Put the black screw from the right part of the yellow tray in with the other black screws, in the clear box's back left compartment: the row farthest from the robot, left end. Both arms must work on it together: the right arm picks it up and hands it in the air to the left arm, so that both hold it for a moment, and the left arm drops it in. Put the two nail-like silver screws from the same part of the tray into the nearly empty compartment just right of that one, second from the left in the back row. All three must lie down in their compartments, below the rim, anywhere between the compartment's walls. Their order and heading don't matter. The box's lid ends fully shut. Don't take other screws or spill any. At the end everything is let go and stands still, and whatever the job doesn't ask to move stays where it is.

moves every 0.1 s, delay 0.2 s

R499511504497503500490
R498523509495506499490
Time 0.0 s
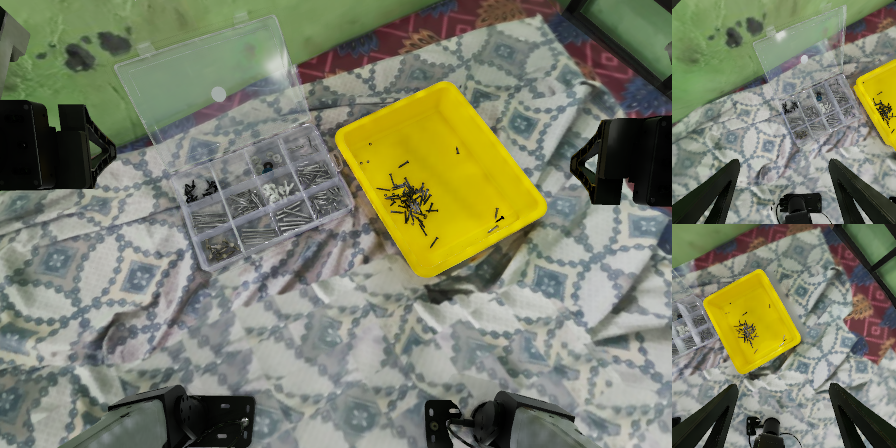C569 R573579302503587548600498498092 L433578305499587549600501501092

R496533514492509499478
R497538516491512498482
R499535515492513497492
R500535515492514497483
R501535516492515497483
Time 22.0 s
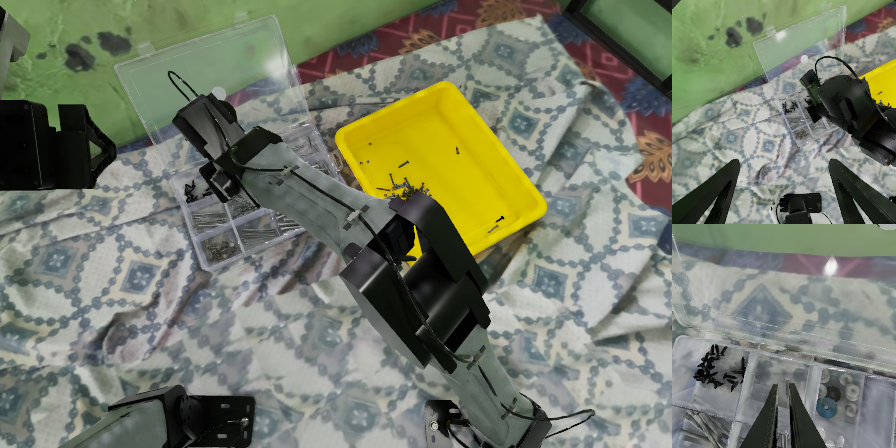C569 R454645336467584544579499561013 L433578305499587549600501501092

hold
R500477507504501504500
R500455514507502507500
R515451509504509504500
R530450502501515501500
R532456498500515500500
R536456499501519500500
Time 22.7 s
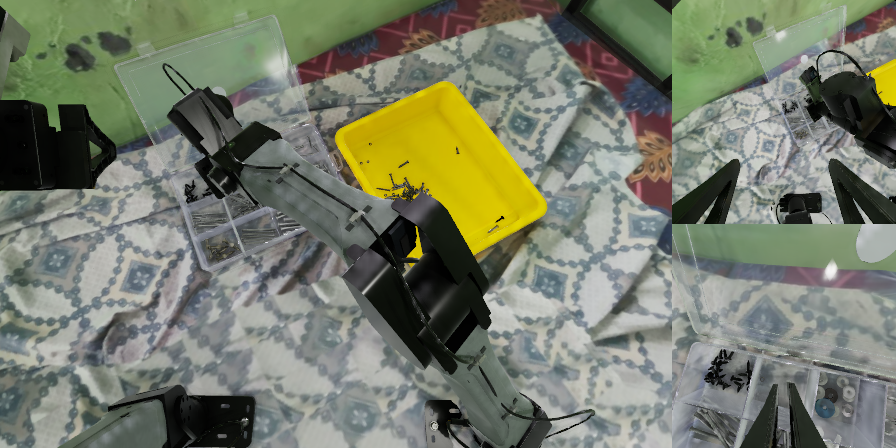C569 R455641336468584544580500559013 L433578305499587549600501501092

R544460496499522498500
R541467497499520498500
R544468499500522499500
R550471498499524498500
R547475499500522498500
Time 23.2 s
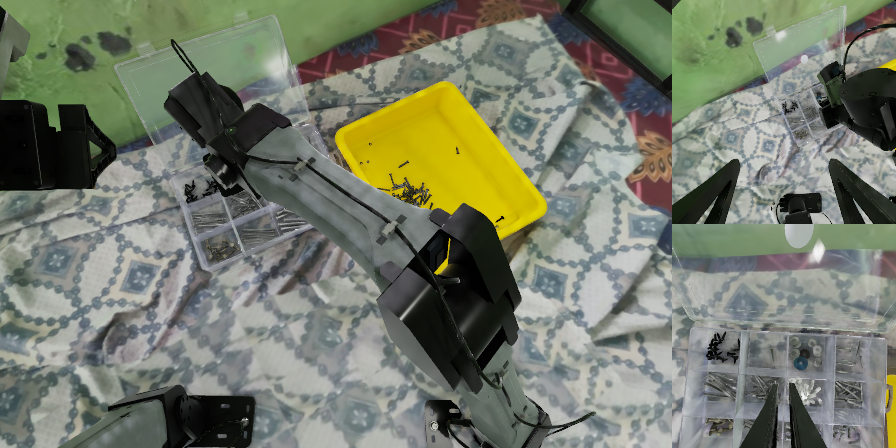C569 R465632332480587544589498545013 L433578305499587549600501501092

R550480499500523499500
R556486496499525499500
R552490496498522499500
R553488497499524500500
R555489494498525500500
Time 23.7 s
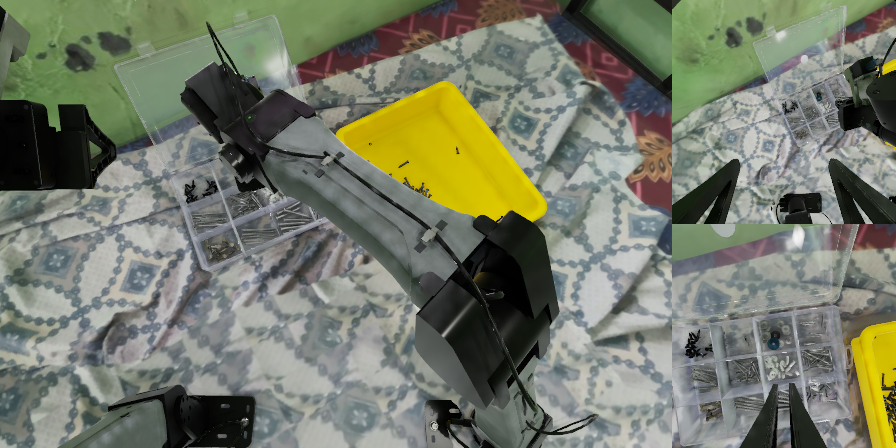C569 R479629330492590543597497524013 L433578305499587549600501501092

R550489493499522499500
R552489494499523499500
R555490492498524499500
R550491493499521499500
R552491493499522499500
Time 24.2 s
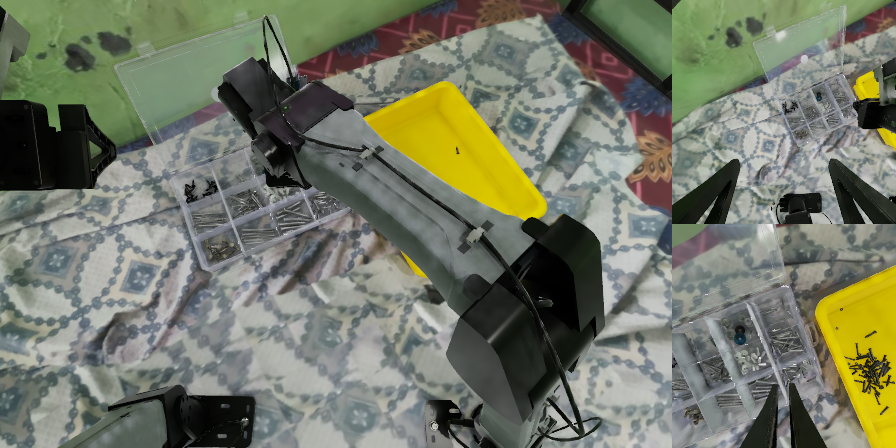C569 R493628327502592538600497502013 L433578305499587549600501501092

R554491490498524498500
R549492490499521498500
R550492492500522498500
R554492489498523498500
R549492490498521498500
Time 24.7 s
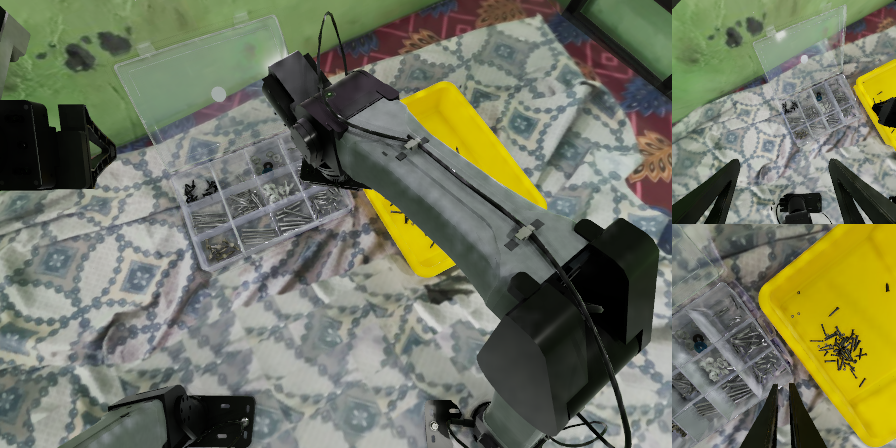C569 R506628326510594532598496482013 L433578305499587549600501501092

R551492490499522498500
R552493487498523498500
R547494486498520498500
R549494487499521498500
R551494485498522498500
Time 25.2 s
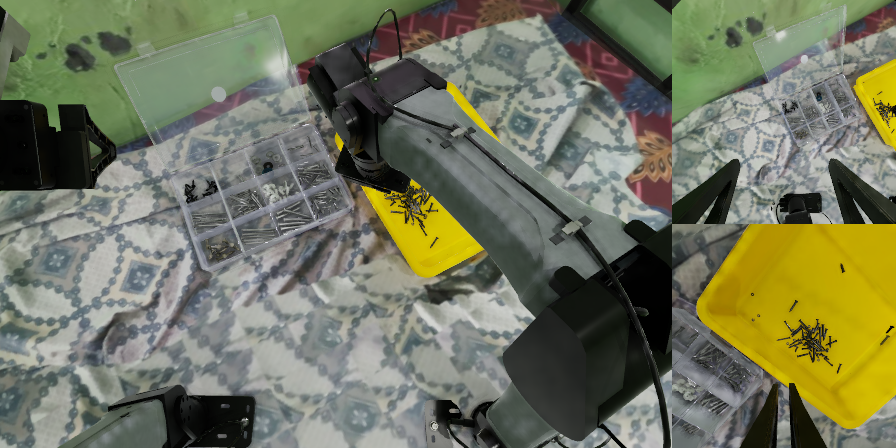C569 R522628324519596523591492458013 L433578305499587549600501501092

R546494485498520498500
R547494485498521498500
R548495483497522498500
R544495483497520498500
R545496483497520498500
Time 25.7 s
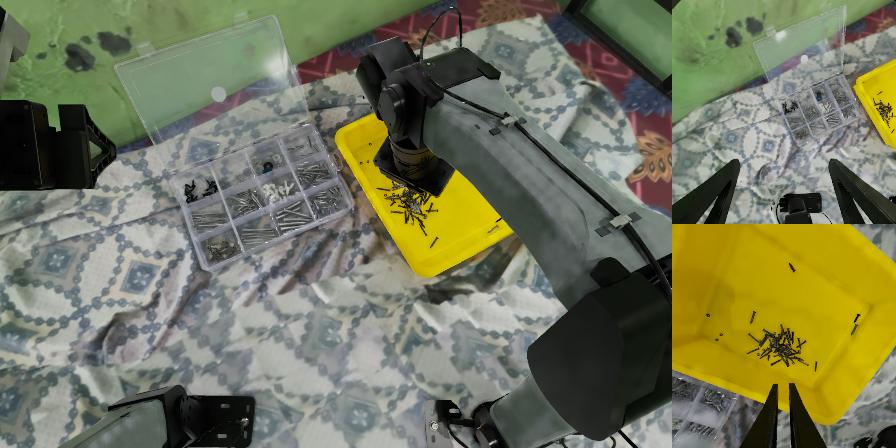C569 R537628322524596514579489440013 L433578305499587549600501501092

R546497481496521498500
R541497482497519499500
R540504482497519499500
R539510480497518500500
R533509481497515500500
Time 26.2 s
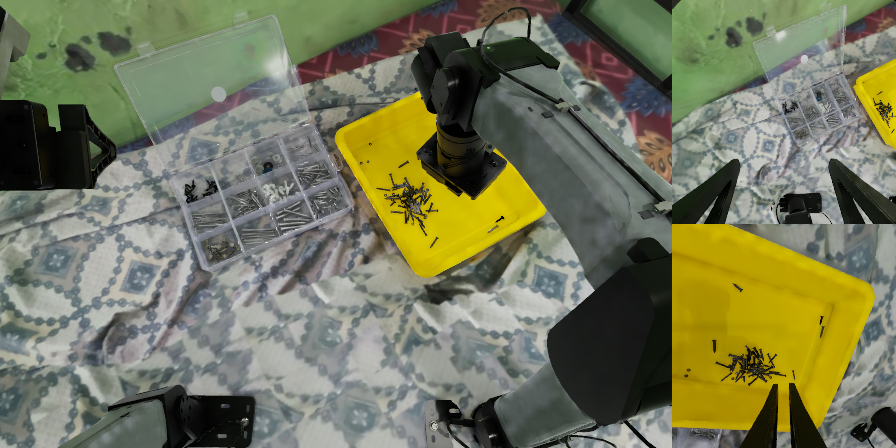C569 R551629320527596504564485425013 L433578305499587549600501501092

R529510484498514500500
R524511487499512500500
R523513485499511500500
R522513485498510500500
R518511485498509500500
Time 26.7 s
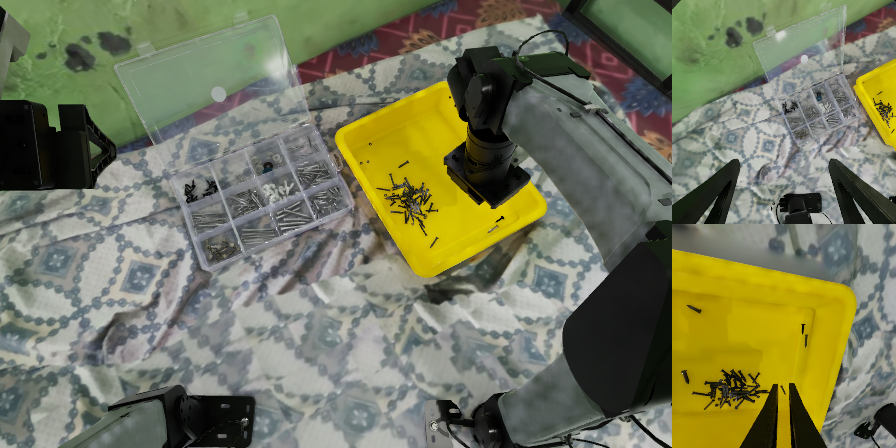C569 R560634317525597497554483418013 L433578305499587549600501501092

R516509486498508499500
R515508486498507499500
R514508487498507499500
R514508487498507499500
R514509487497507499500
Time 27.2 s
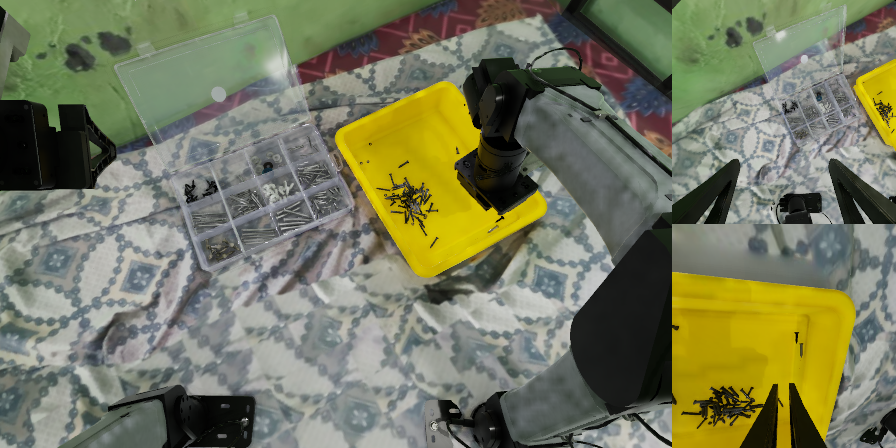C569 R564638316524597495549483415013 L433578305499587549600501501092

R513509486497507499500
R511507487497506499500
R510507486497505499500
R509506487497505499500
R509505487497505499500
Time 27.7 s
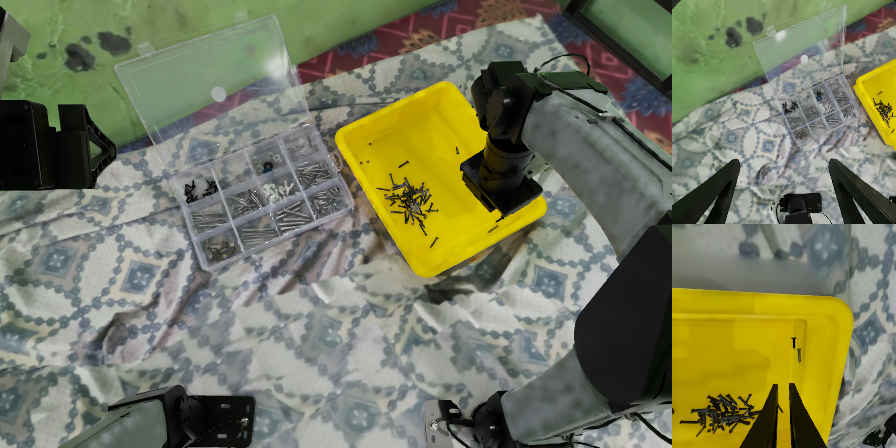C569 R566639316523597495547484413013 L433578305499587549600501501092

R508505487497505499500
R508505487497505499500
R508505487497505498500
R508505487497505498500
R508505487497504498500
R508505488497504498500
R509505487497504498500
R508504487497504498500
R508504487497504498500
R516510490497503498500
R522514492497502498500
R526516492496501498500
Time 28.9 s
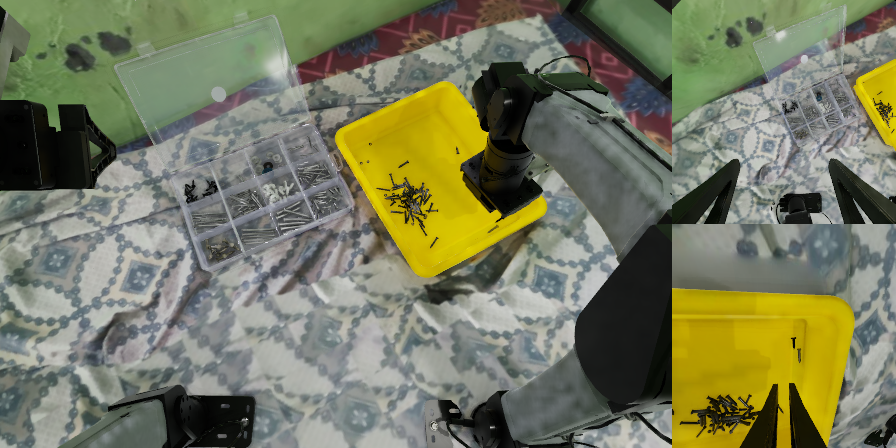C569 R566639317523597495547485413013 L433578305499587549600501501092

R524517489494499498500
R519514488495499498500
R516513487495499498500
R514513487495500498500
R514514487495501498500
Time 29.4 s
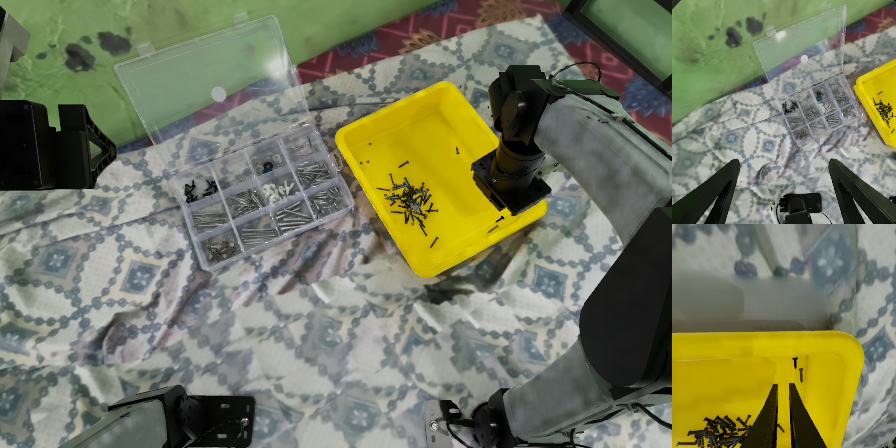C569 R571643319523597496547486413013 L433578305499587549600501501092

R513515486495502498500
R513514485495502498500
R513513485495502498500
R512511485495502498500
R510509485495502498500
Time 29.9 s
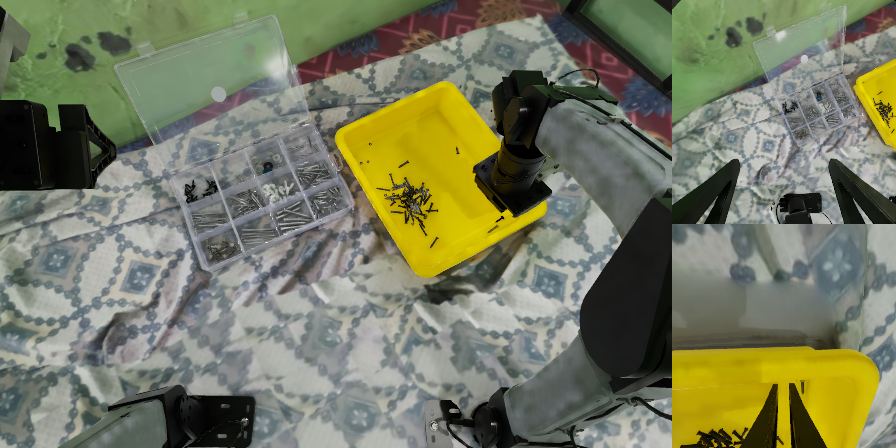C569 R573646319523597496548486413013 L433578305499587549600501501092

R509507485496502498500
R509506486496502498500
R509506486496502498500
R509505486496502498500
R509505486496502498500
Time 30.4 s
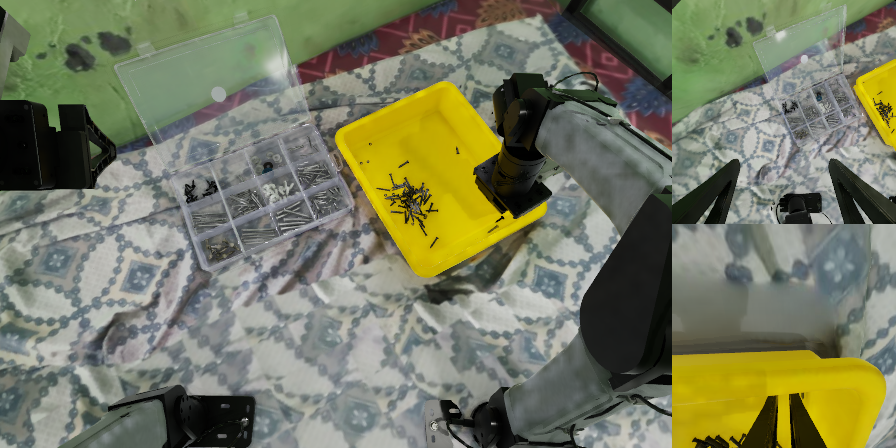C569 R574647319522597496548485413013 L433578305499587549600501501092

R509505486496502498500
R509505486496502498500
R509505486496502498500
R508504489497501498500
R506501493
R503499496
R503498498
R503498498
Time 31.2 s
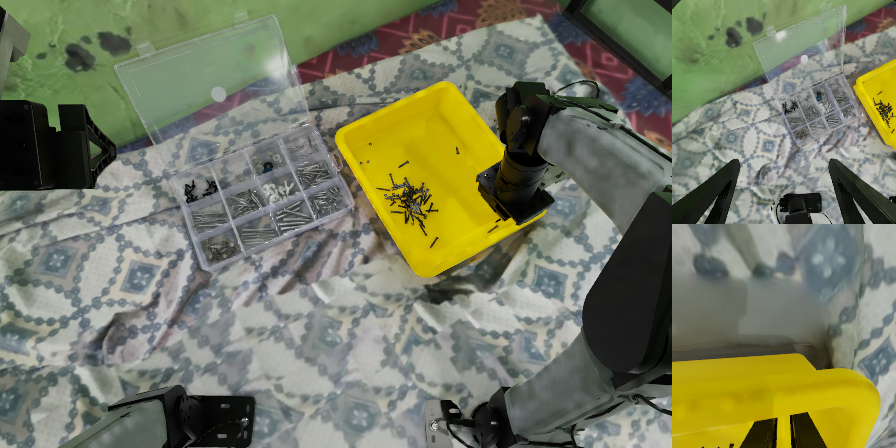C569 R575649316523597492547482413013 L433578305499587549600501501092

R502498499
R502498499
R503498499
R502498499
R502498499
R502498499
R503498499
R502498499
R502498499
R502498499
R502501499500501499506
R502504499500501499506
R502507498
R502508498
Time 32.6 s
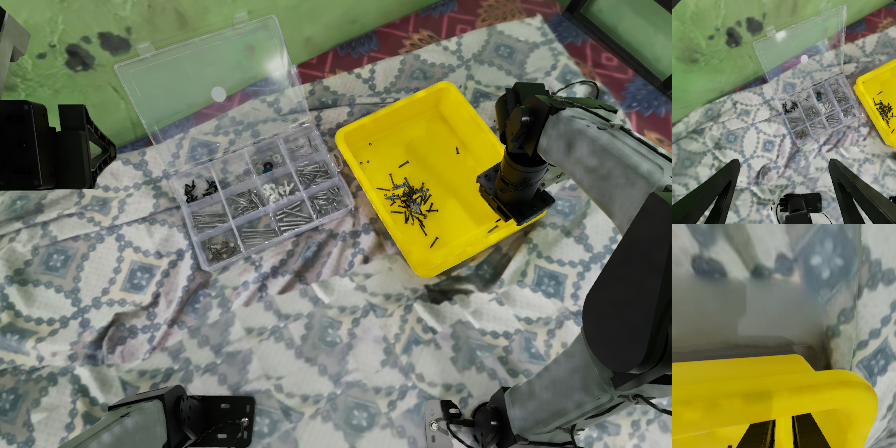C569 R575649316524597492547482414017 L433578305499587549600501501092

R502506498
R501504498
R501504498
R501504499
R501503499
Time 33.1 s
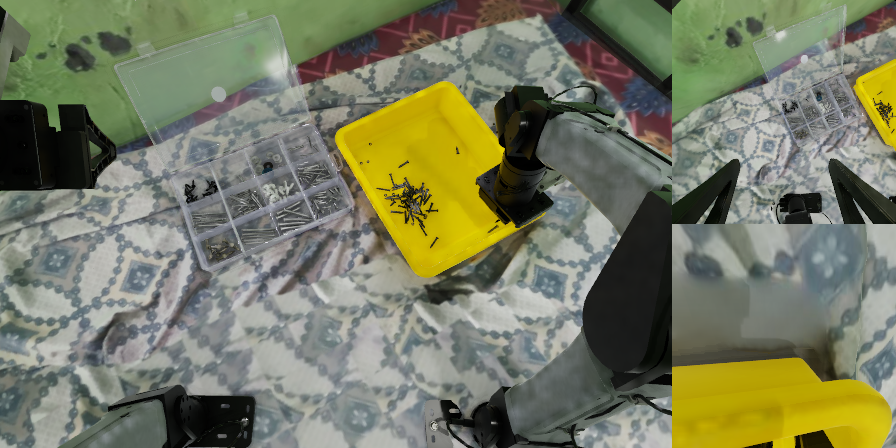C569 R576651316524597493547482413018 L433578305499587549600501501092

R501503499
R501503499
R501503499
R501503499
R501503499
R501503499
R501503499
R500503499
R500503499499500500495
R500503499499500500495
R500503498499500500493
R500502498499500500494
R500502497499500500495
R500502497499500500495
R500502497
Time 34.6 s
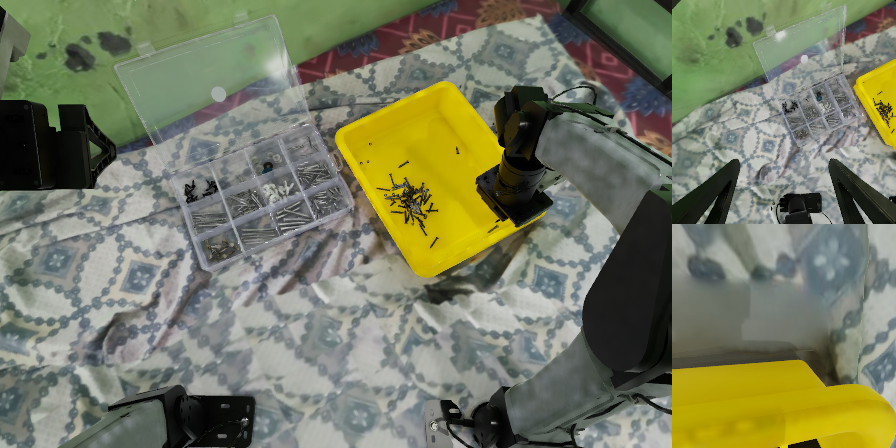C569 R576651316524597493547482413005 L433578305499587549600501501092

R500502497
R500502497
R500502497
R499502497498500500506
R500502497
R500502497
R500502497
R500502497
R500502497
R499502497
R499502497
R500502498
R500502498
R500501498
R499502498
R500502498
R500502498
R495490507503498500500 L505502501500501498493
R490479516508497500500 L510504502500502495493
R486468525512495500500 L515507502500503493500
R487465526513495500500 L515506502500502493500
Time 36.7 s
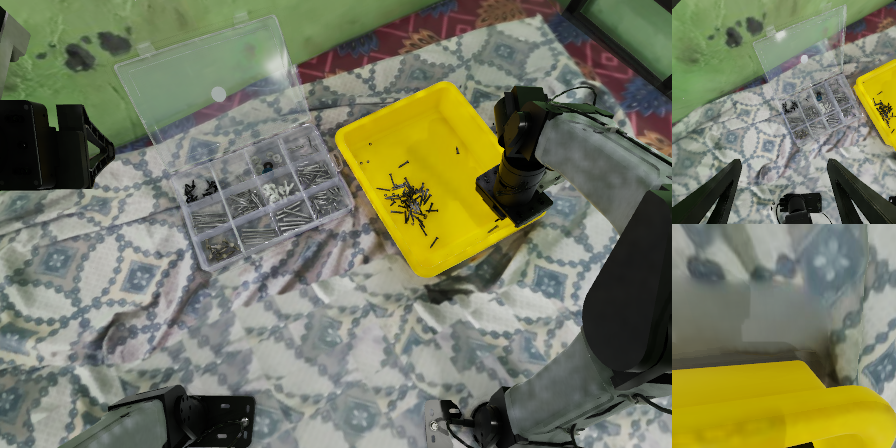C569 R576651316525597493547482413002 L434579305500587549600500500086

R476455526511496505500 L521507502500503491489
R468447522509497510500 L526508503501504489489
R461443524509498515500 L531510503501505486494
R467454522510499513500 L524505500501503489500
R464456520509499514500 L525504500501503488489
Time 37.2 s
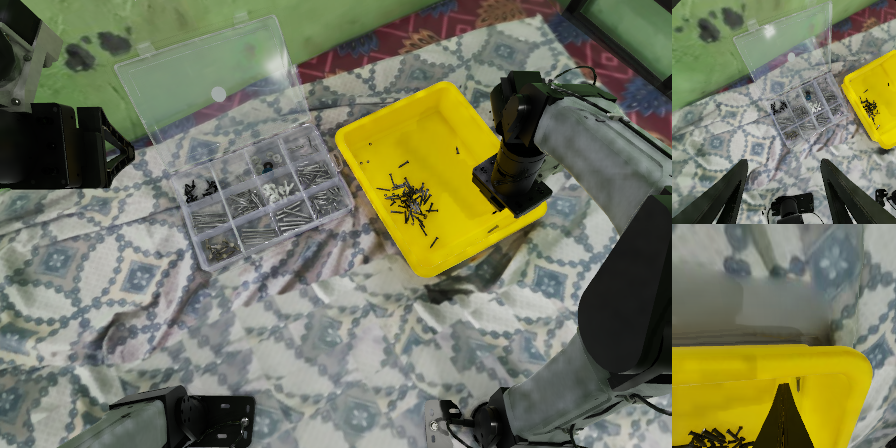C569 R571642318520598493550483415002 L441583307511587547599490496075

R460456514506499516500 L528504501502503487489
R455453516507499518500 L532507501501504485494
R450458516508499521500 L536509500500505483488
R446463513507499524500 L539510501500506482489
R452470511506499521500 L534507499500505484495
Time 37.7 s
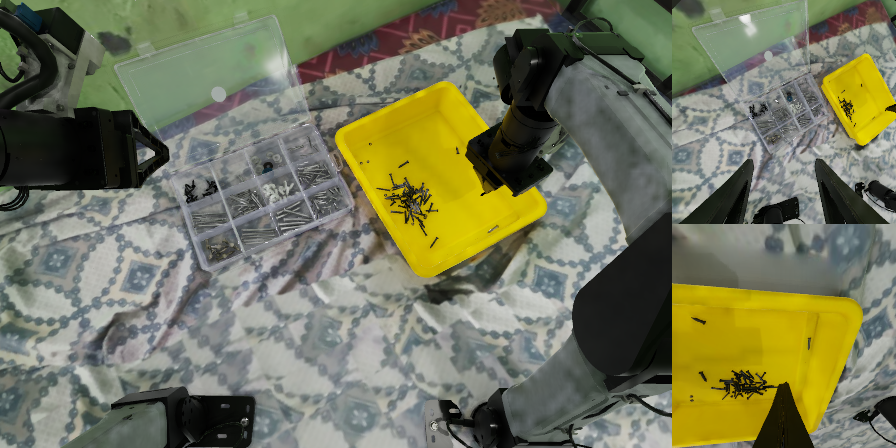C569 R560630321505600494552492415002 L450587309525585547597476491058

R449472509507498523500 L535507498500505483489
R445472508508497525500 L538507499500505482489
R451473506507497522500 L533505498500505484494
R449469505508497523500 L534507497499505483488
R445466506510497525500 L537508499499506482488
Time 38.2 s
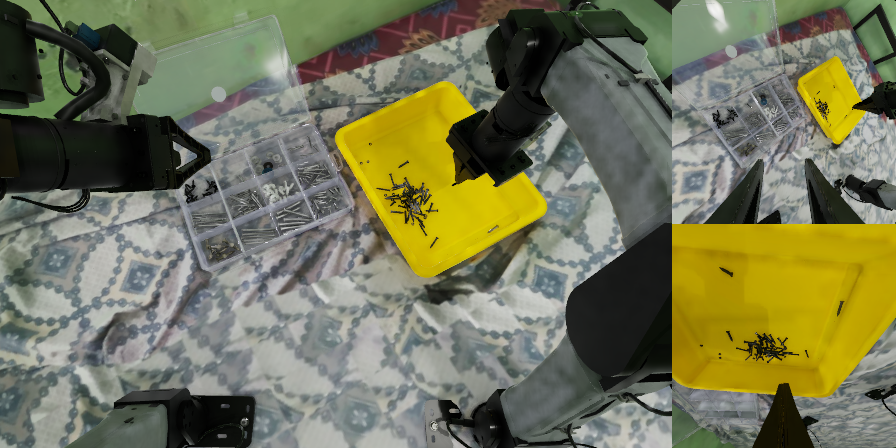C569 R547626322482598494554505416002 L463592311543578545590459485043

R452467506510497522500 L532506496498505485495
R449464501509497523500 L533506496497505484489
R446462499509497525500 L536507499499506482489
R452463498508497522500 L531507496498505484494
R450461496508497524500 L533509495496506483492
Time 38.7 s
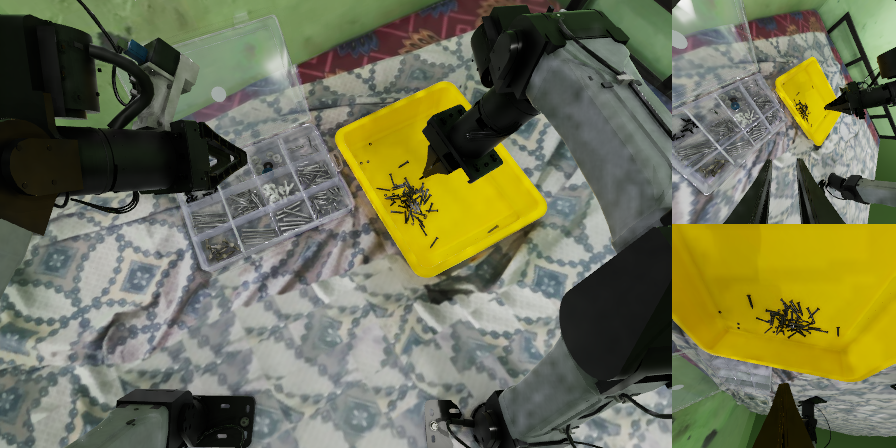C569 R533624324461592498552520417002 L474596314559568544580444478022

R449460496509497525500 L534508498497506483492
R454461494508497522500 L531507497496506485500
R456460492506496521500 L528510497494505486500
R460461493506497520500 L526511500495505487500
R463463494506497519500 L524513499494505488500
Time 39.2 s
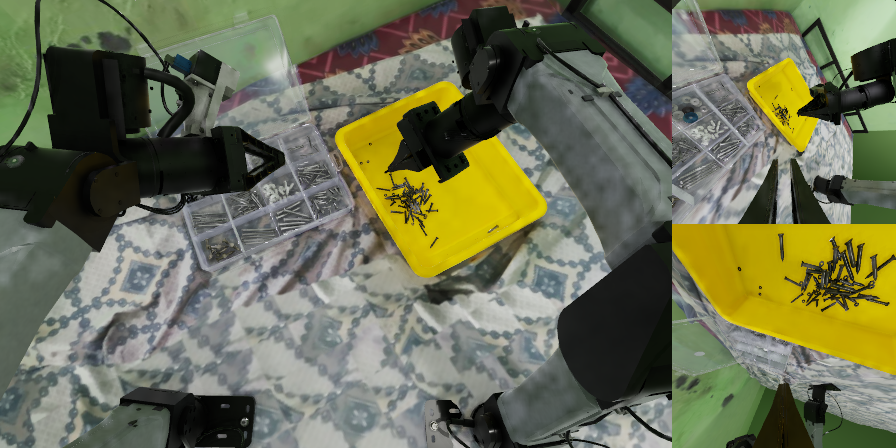C569 R520620324443582501548534419002 L486599316573556541568432472014

R467463492506497517500 L521513498493504490500
R470463492506497515500 L518511498494504491500
R474464492506497513500 L515509497495503493500
R477465492506497512500 L513509497495503494500
R479467492505497511500 L512508497495503494500
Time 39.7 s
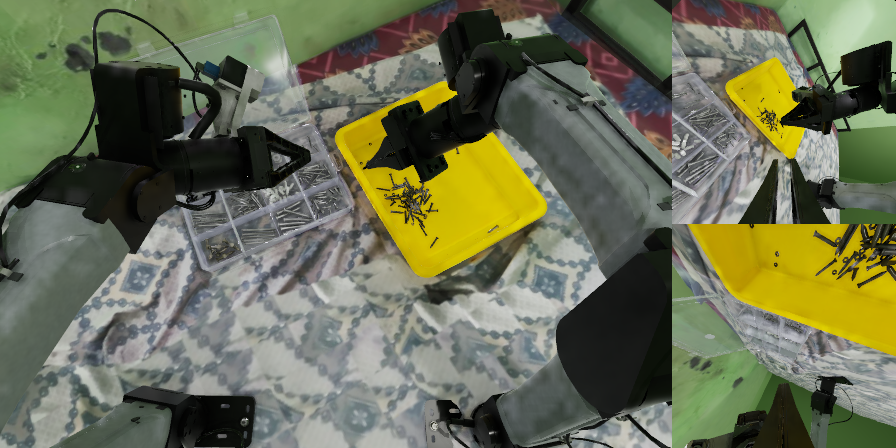C569 R512618324433574502544541420002 L493602318580548537559424471014

R480467492505497511500 L511508498496503494500
R479467493506496511500 L511509497496503495500
R481467493506497510500 L510508496496503496500
R483468492506497509500 L507507496496503497500
R485468492506497507500 L505505496497502498500
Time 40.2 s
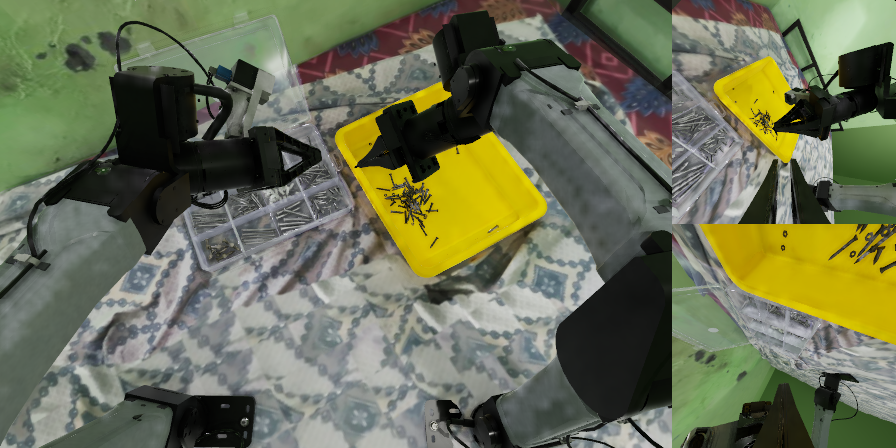C569 R510617324429571502542544420002 L496603319583544535554421471014

R486468492506497507500 L504504496497502498500
R486468493506497507500 L504504496498502498500
R487468493506497507500 L504504496498502499500
R487469493506497507500 L503505496498502499500
R487469493506497507500 L503504496498502499500
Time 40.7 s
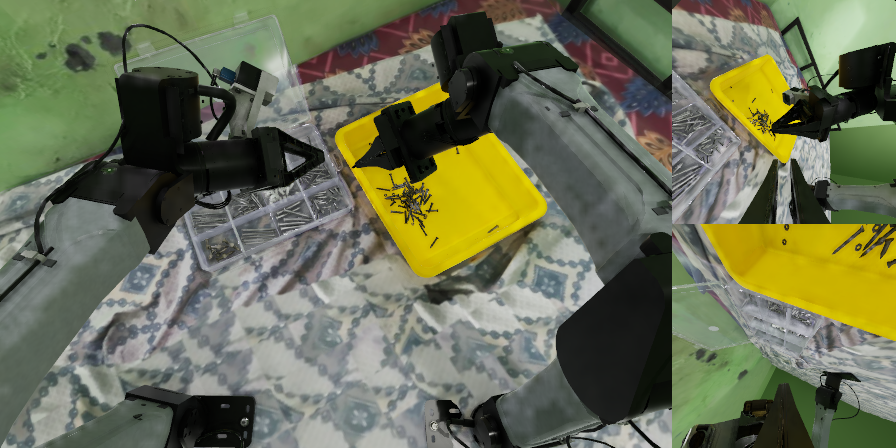C569 R509617324429570502541544420002 L496604319583543535553420472014

R487469493506497507500 L503504496498502499500
R487469493506497507500 L503504496498502499500
R487469493506496507500 L503504496498502499500
R489473495506497506500 L503504496498502499500
R493481498504498504500 L503504496
R495487500503499502500 L502504497
R495489500503499502500 L501502499
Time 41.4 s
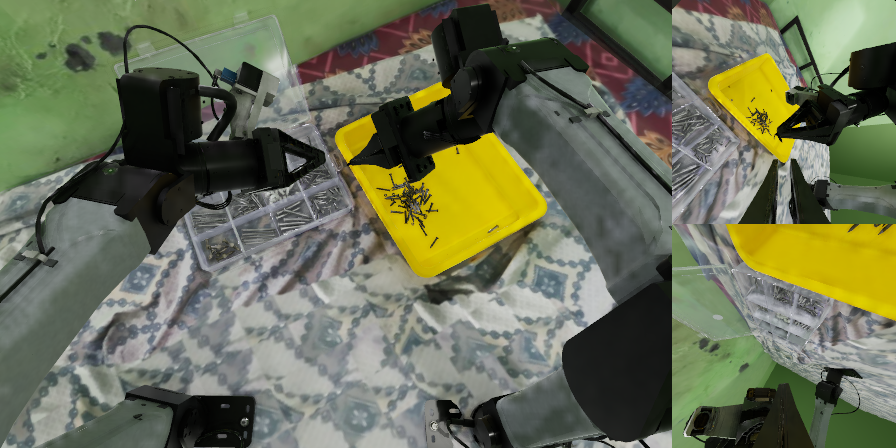C569 R507612322426567503541548422002 L497604318584543534552420472014

R495489500503499502500
R496489500503499502500
R496489500503499502500
R496489500503499502500
R496489500503499502500
R496489500503499502500
R496489500503499502500
R496490500502499502500
R498492500
R499494502
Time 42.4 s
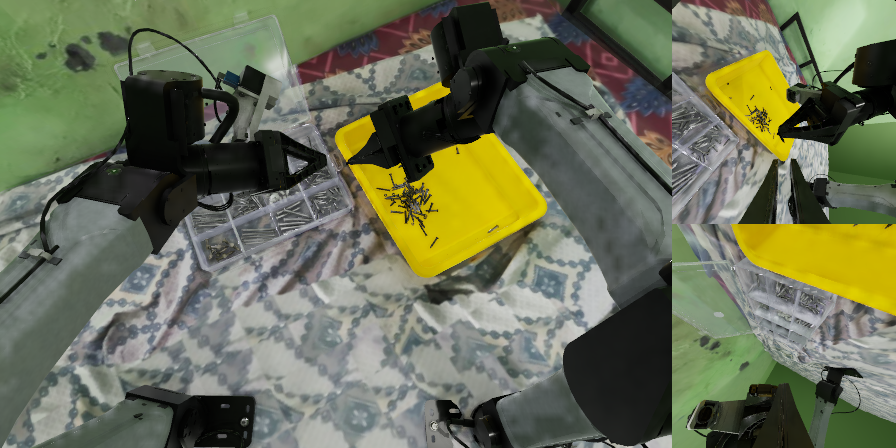C569 R506611322425566503541549423002 L497605318584543533552419472014

R499495502
R499495502
R500495502
R500495502
R499495502
R499495502
R500495502
R500495502
R500495502
R500496502 L504503501500500500507
R500497501 L508506501500500500507
R500498501 L509507502
L507509502
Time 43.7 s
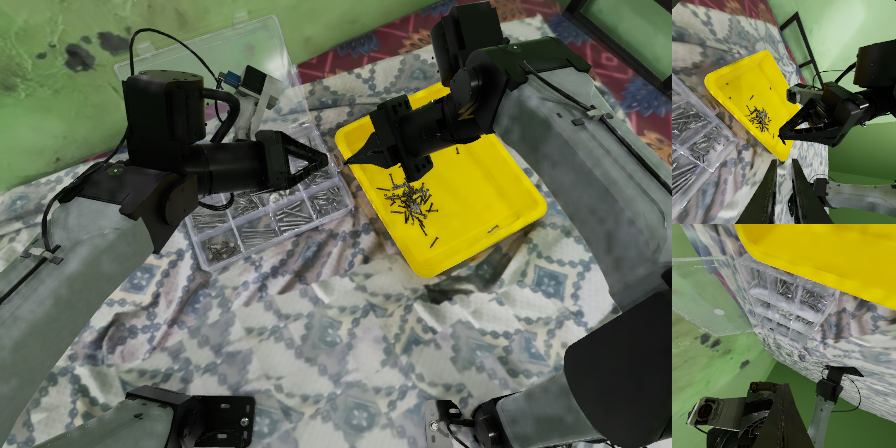C569 R506610322425566503541549423002 L499605318585542532551419471020

R500499500500500500500 L505509503
R500500500 L504509503
R500501500 L504510503
L503509503
L501507503
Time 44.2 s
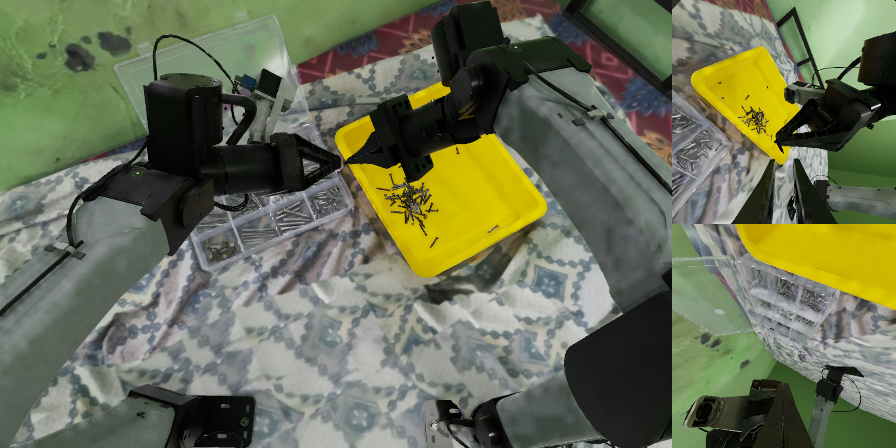C569 R506610322425566503541549423002 L502607318585542531550419471020

L499505503
L498503503
L498503503
L499503502
L498503502
L498503502
L498503502
L498503502
L498503502
L499502502
L499501502
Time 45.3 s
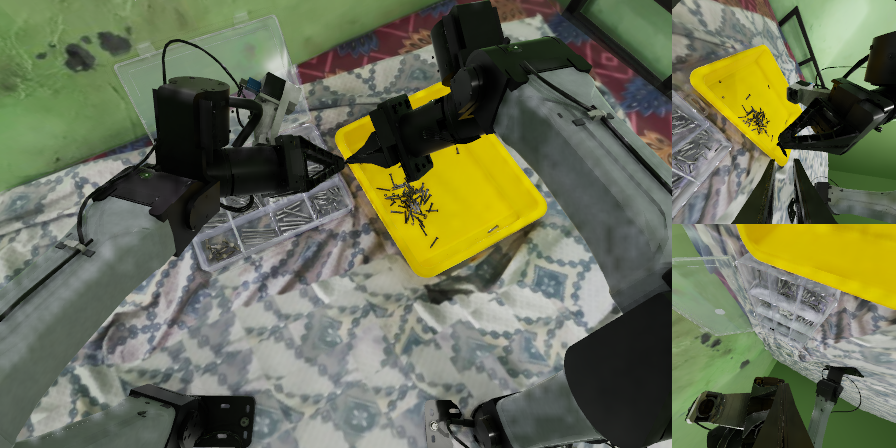C569 R506610322425566503541550423002 L502608318585543532551419472020

hold
hold
hold
L503501501
L505502502
L507504502
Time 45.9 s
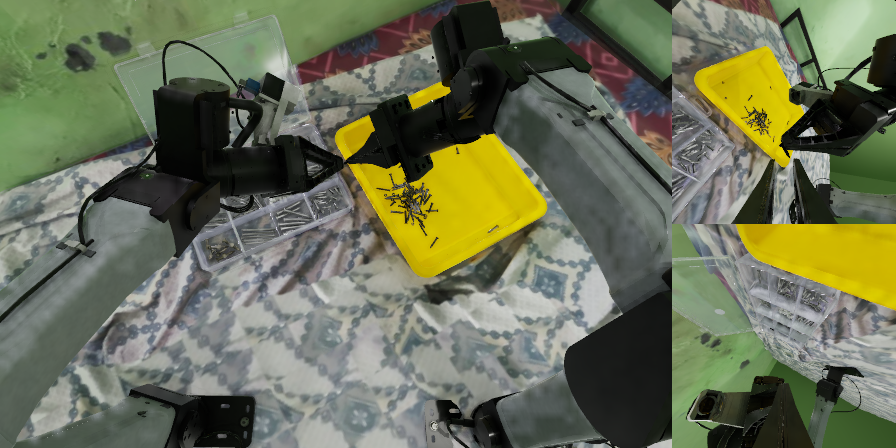C569 R506610322425566503541550423002 L502608319584543533552419472020

L507505503
L506504502
L503503502
hold
hold
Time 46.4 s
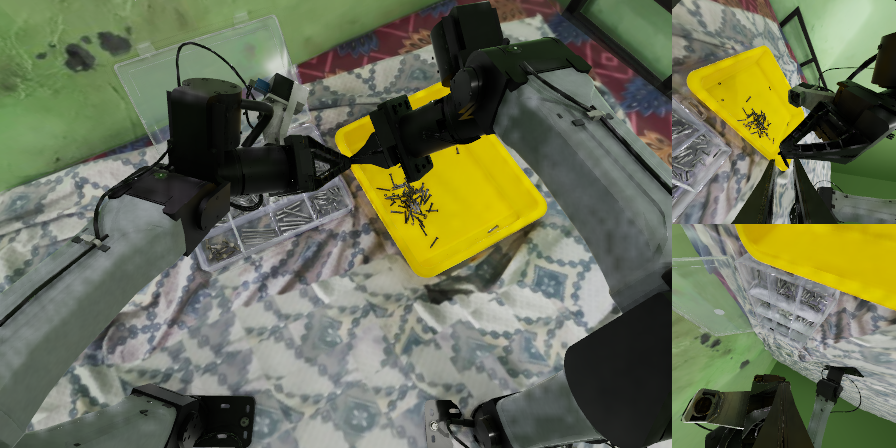C569 R506610322425566503541549423002 L505610320584543532552419472020

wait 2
L500500500500500500495
L500500500500500500495
L501500500500500500492
L501500500500500500493
L500500500500500500494
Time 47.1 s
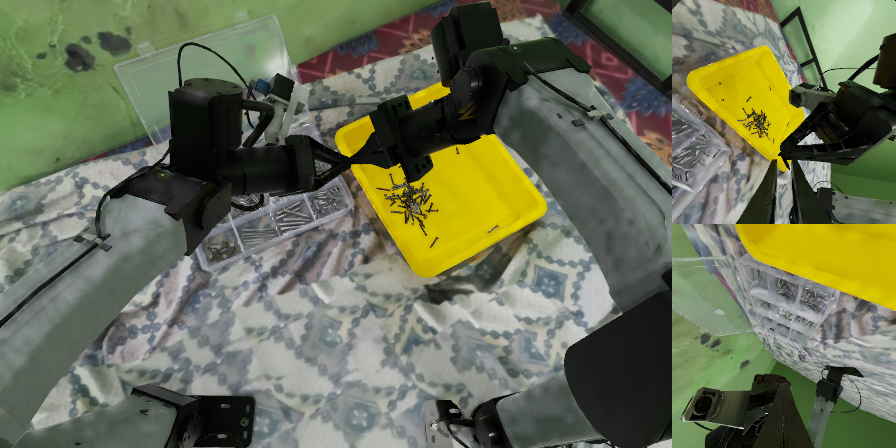C569 R506611322425566503541549423002 L505610320584543533552419472015

L500500500500500500495
L500500500500500500495
L500500501500500500495
L500500501500500500495
L500500500500500500495
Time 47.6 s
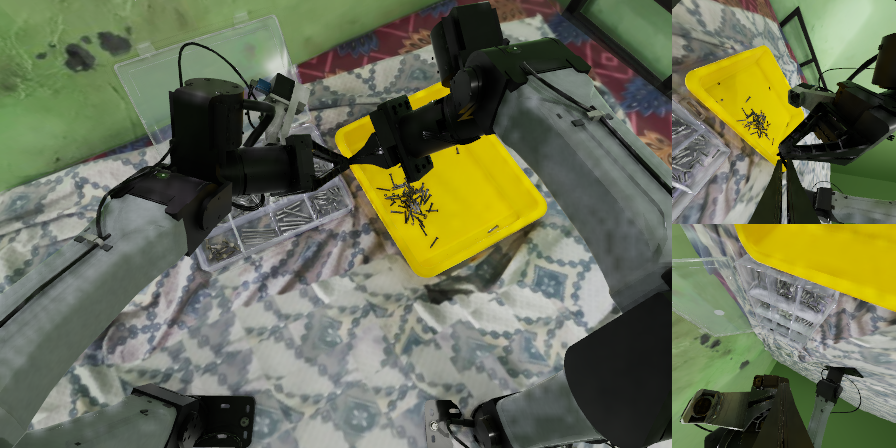C569 R506611322425566503541549423002 L505610320584543532552419472006

L500500500500500500506
L500500501
L499500501
hold
R500499500499500500514
R500499500499500500514
R499499500500500500508
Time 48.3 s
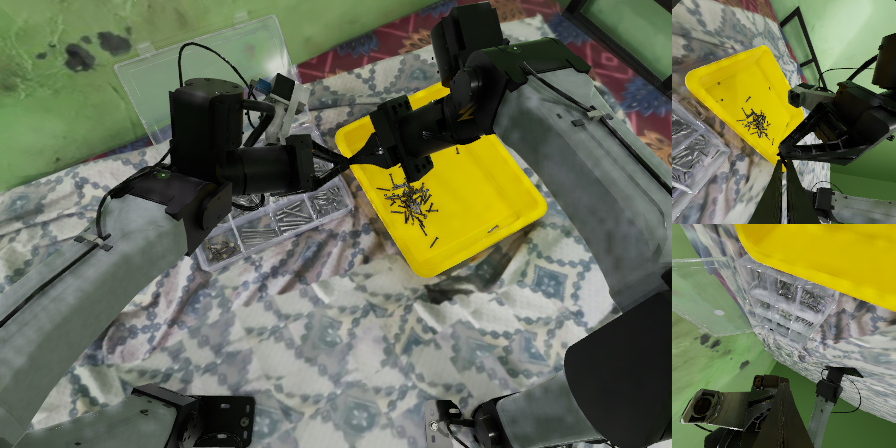C569 R506611322425566503541549423007 L505610320584543532552419472004

L500499500500500500506
hold
hold
hold
hold
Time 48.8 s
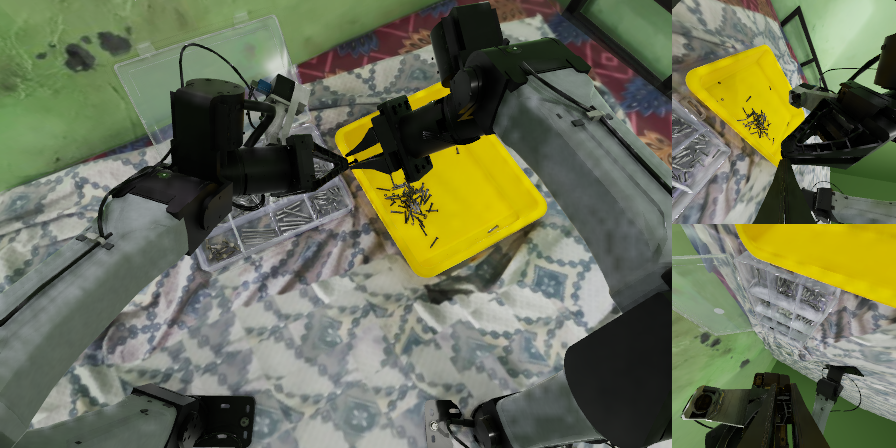C569 R506610321425566502540549423015 L505610320584543532552419473002

hold
hold
hold
hold
hold
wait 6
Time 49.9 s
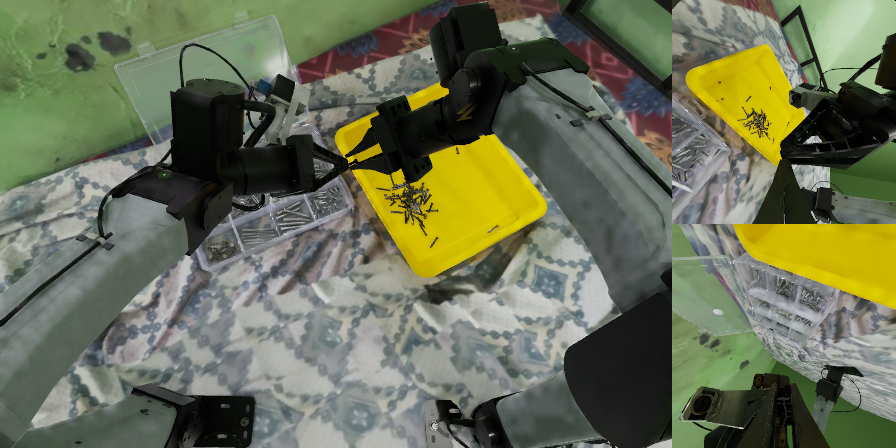C569 R506611321425566502541549423015 L505610320584543532552419473002

R508494500500500500513 L491496495
R516489500501500500513 L483494490501499501500
R527489500501501496506 L471495489502496505500
R536492501502501492500 L460498492504494509500
R541501502502501486500 L456507499505492514500
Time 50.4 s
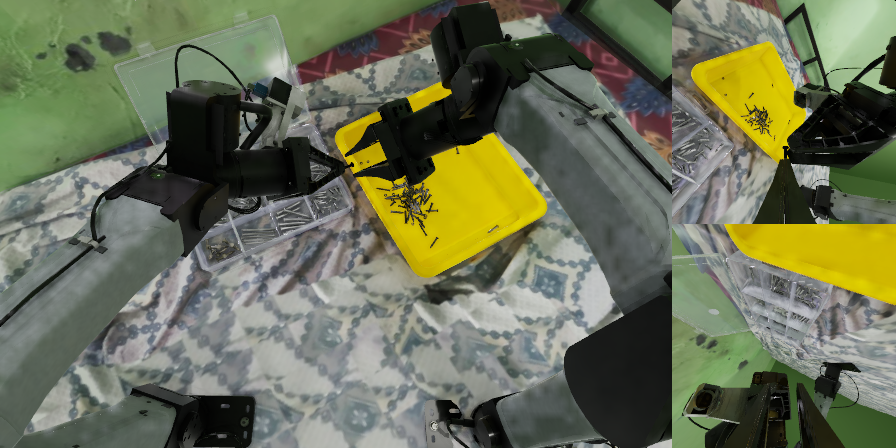C569 R508609319426568499542545421028 L502609318583546533554420476002

R541509502502501483500 L454514505506490518500
R532511503502500486500 L466512506506492515500
R534515502500501484495 L465511508506491516500
R537517501498502482495 L461512508505489518500
R533515502498502484495 L466510507505491515500
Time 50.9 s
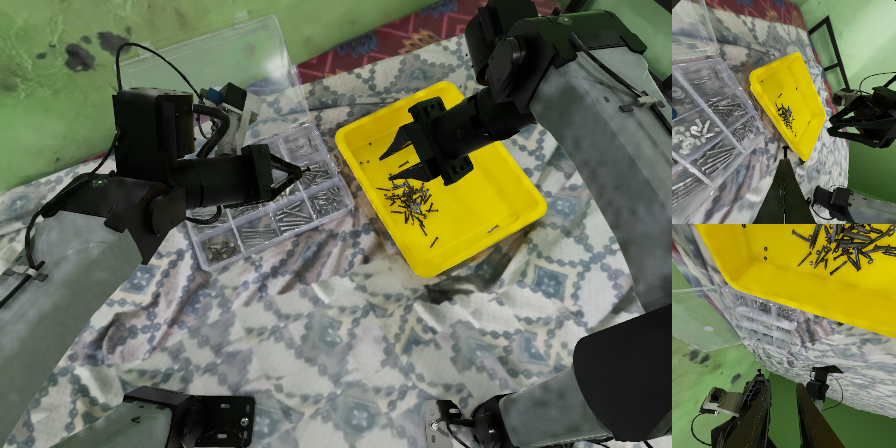C569 R520611318439579499547536419026 L487613318570558542570431481002

R535518502497502483495 L463509509505490516500
R539521501496502481500 L459512508504489518500
R534520501496502484500 L464511506503490516500
R537523501495502483500 L462511507504490517500
R540525499494502481500 L458513507503489519500
